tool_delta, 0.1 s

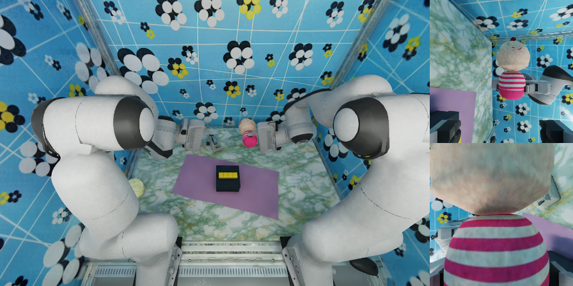R 176 670 565, -97 26 2, 26 97 1, 67. L -32 657 564, 98 21 0, 21 -98 -1, 68. Camera 881, -1 77 63, 100 1 0

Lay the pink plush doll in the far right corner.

R511515457479498501496 L480484459519493498491
